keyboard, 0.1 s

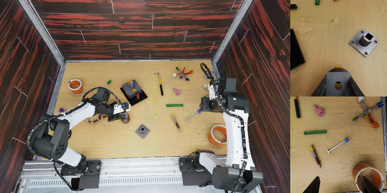R 319 706 360, 1 91 41, 100 1 -4, 62. L -107 854 370, 70 71 6, 6 2 -100, 36. Camera 936, 1 86 50, 100 -1 0

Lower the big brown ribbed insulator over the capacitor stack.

R> f1 L> x36
